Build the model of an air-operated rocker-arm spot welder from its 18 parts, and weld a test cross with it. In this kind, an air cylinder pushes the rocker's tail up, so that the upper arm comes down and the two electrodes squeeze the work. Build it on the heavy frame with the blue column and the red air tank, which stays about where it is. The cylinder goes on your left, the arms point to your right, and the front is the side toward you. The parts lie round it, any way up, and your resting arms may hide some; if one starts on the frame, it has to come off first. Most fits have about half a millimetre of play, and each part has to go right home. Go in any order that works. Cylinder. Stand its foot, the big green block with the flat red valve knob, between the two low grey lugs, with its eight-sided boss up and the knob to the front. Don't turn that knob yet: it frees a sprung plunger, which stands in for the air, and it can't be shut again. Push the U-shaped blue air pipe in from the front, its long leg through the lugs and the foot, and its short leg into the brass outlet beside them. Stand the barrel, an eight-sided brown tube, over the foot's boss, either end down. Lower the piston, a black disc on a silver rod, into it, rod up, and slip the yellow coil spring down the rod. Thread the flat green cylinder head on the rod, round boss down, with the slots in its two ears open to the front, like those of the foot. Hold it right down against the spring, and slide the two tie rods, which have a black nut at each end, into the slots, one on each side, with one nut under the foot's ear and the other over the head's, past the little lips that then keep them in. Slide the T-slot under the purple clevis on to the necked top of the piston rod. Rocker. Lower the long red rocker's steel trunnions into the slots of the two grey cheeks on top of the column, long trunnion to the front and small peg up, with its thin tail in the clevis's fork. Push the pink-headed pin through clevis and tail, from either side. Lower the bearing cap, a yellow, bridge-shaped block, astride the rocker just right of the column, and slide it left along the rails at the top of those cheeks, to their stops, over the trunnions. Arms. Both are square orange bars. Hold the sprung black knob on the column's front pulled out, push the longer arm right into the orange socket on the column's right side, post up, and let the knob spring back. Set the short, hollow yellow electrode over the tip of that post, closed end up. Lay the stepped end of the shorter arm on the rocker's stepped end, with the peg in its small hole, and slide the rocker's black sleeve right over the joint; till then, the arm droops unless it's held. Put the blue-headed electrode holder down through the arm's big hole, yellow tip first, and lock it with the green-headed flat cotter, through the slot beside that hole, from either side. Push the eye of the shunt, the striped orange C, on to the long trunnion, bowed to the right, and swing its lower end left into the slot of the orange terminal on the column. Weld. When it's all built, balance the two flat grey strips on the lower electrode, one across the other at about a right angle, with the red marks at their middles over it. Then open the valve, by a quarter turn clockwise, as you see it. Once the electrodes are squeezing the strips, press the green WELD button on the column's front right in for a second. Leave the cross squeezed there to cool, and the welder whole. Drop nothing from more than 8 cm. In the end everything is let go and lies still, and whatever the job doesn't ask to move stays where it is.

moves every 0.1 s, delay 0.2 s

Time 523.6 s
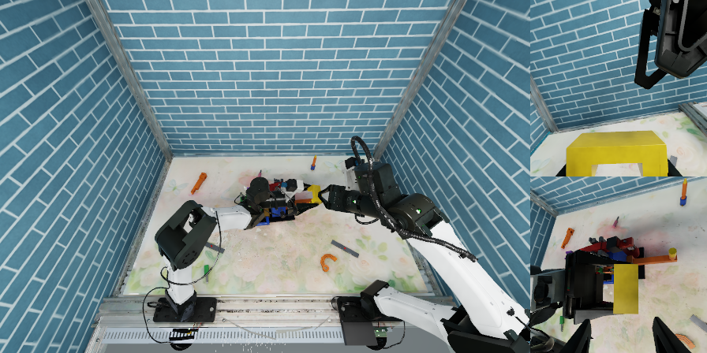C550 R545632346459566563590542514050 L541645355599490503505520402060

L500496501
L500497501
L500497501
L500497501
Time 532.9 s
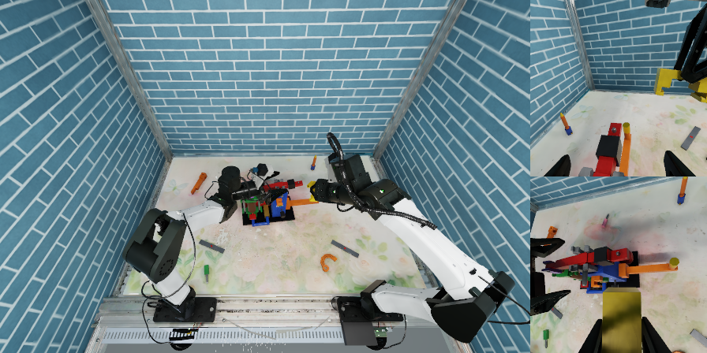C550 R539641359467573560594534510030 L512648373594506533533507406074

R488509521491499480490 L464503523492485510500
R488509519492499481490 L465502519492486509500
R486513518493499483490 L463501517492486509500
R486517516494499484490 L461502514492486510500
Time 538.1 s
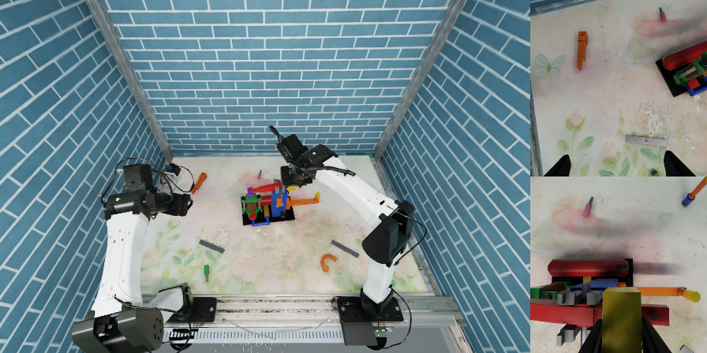C550 R522655379490588547599505511030 L427650353515579559597500476074

R497503501
R498503501
R499502501
R499502501
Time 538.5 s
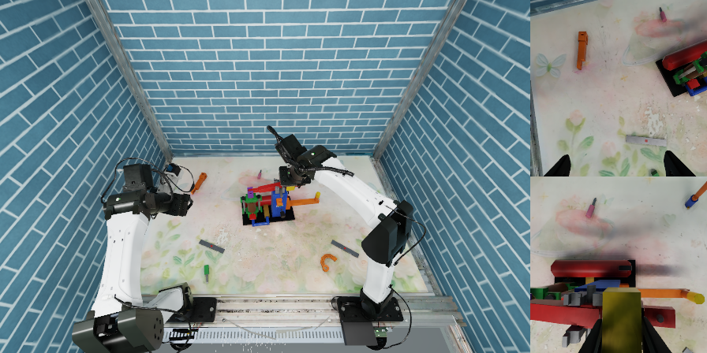C550 R521655379490587548599505512030 L427650353515579559597500476074

R499502500
R500502500
R500502500
R501503499
R501503499
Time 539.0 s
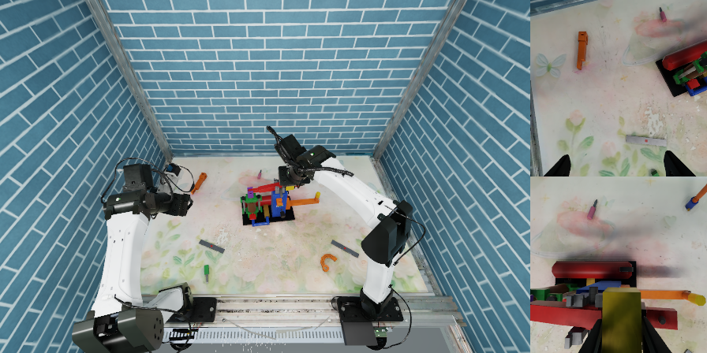C550 R520654379490587549599505512030 L427650353515579559597500476074

R501503499
R501502499
hold
R499500499
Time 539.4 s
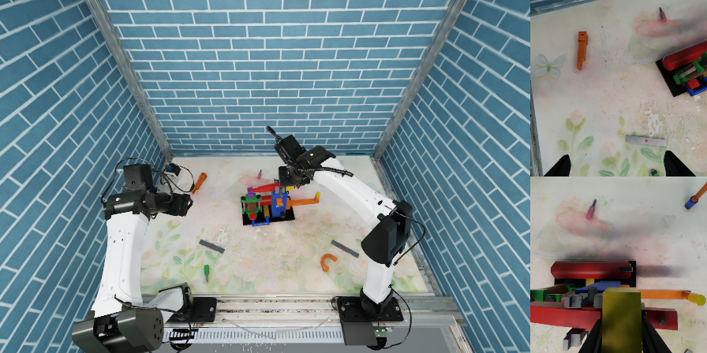C550 R520655379490587548599505512030 L427650353515579559597500476074

R498500499
R496499499
R496499500
R496499500
R495498500
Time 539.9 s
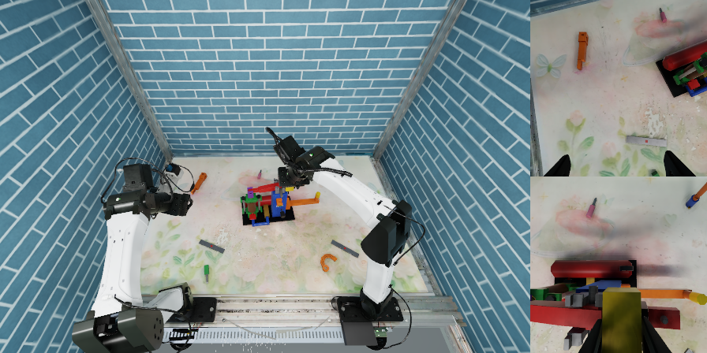C550 R520656379490587548599504512030 L427650353515579559597500476074

R494496499
R493495499
R493494499
R493494499
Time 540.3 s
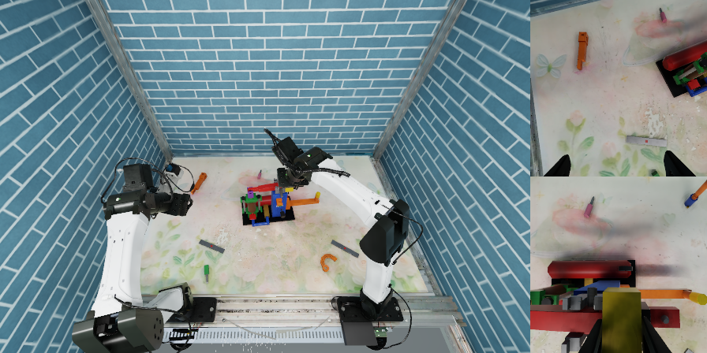C550 R520657379492587548599503511030 L427650353515579559597500476074

R493494498
R493494498
R493494498
R493494498
R493494498500499503490
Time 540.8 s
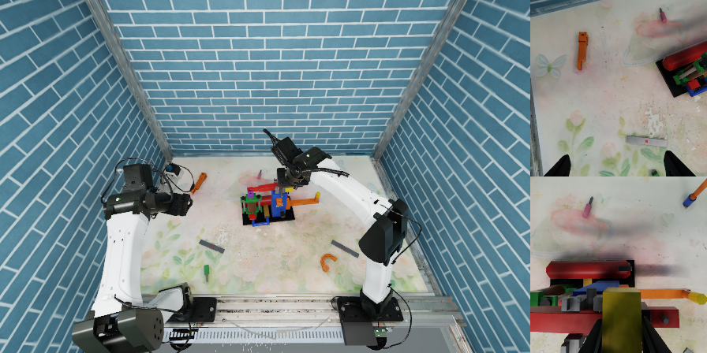C550 R520657379493587548599502511030 L427650353515579559597500476074

R494495499500499503490
R494497499
R494498500
R496500500
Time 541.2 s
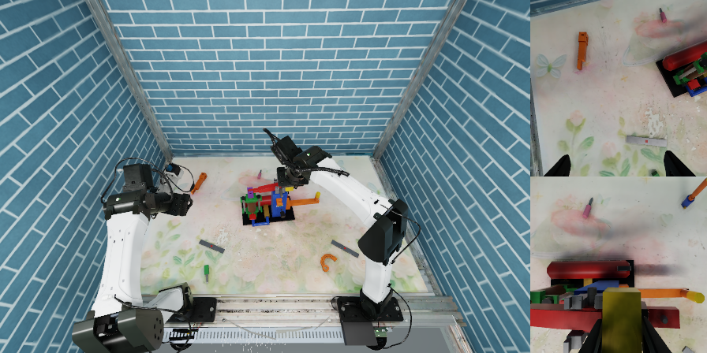C550 R520655379493587549599502510030 L427650353515579559597500476074

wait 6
R501502501500499502490
R499502500
R500500500500500500490
hold
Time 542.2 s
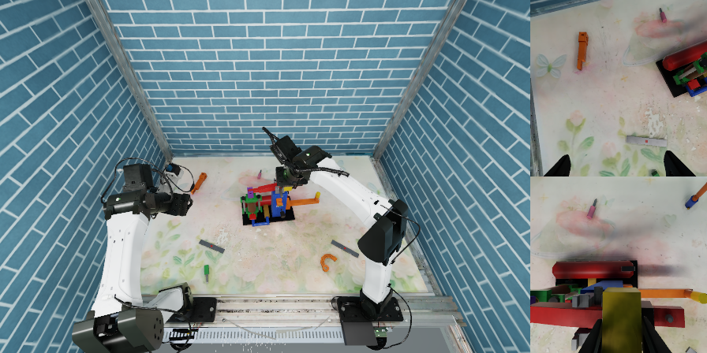C550 R519655379491587549599504511030 L427650353515579559597500476074

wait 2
R500501500500499502490
R499503501500499503490
R497503499500500503490
R494503497500502503490
R494503497500502502490
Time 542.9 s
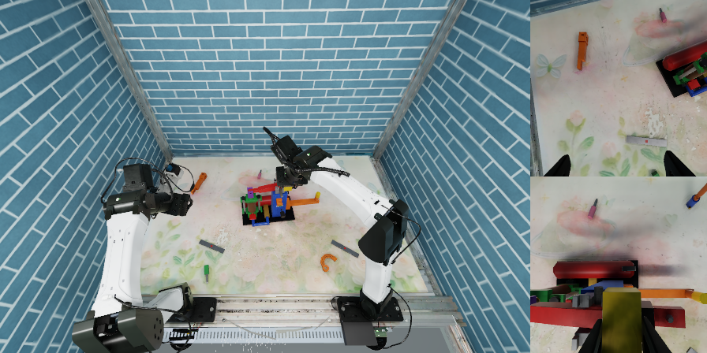C550 R519655379491587548599505511030 L427650353515579559597500476074

R493502497500502500490
R491500496500502498490
R490499497501500496490
R490498499501498496490
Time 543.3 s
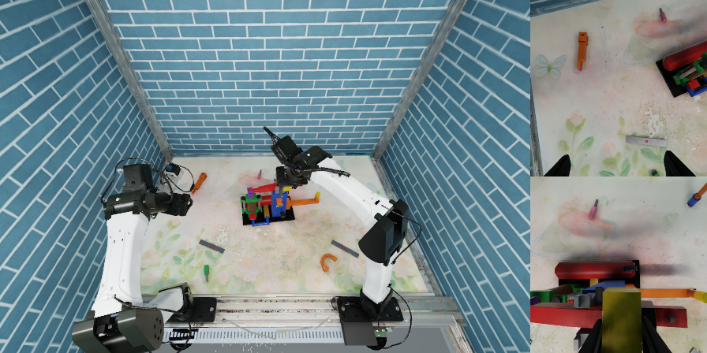C550 R518655379491587548599505509030 L427650353515579559597500476074

R491499501501496499490
R491499502500494501490
R490501502500494504490
R489503502500495506490
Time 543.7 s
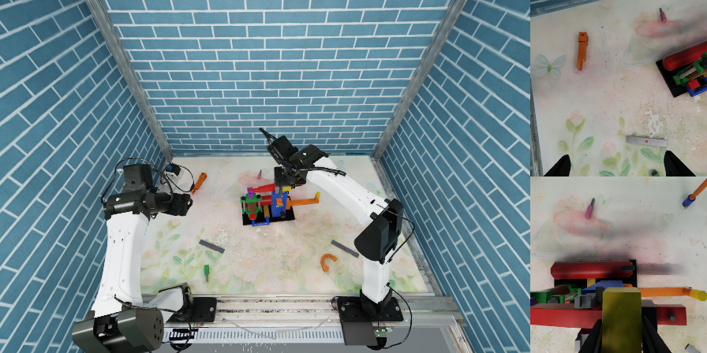C550 R518655379494587548600501509030 L427650353515579559597500476074

R488503500500497508490
R500500500500500500490
R500500500500500500490
R504500500
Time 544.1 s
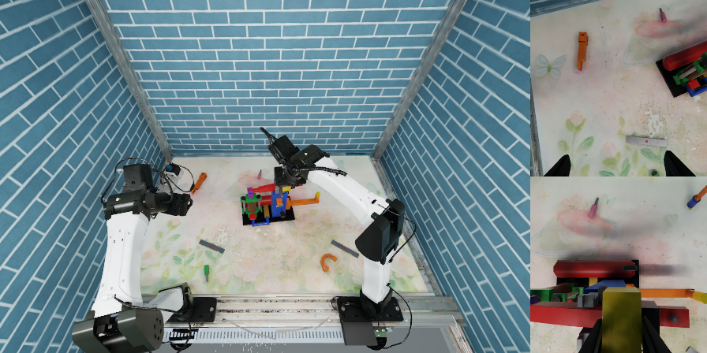C550 R517655379491587548599504512030 L427650353515579559597500476074

R504500500
R503501500
R502502500
R500502500
R498502499
R497502499
R496502499
R494501499
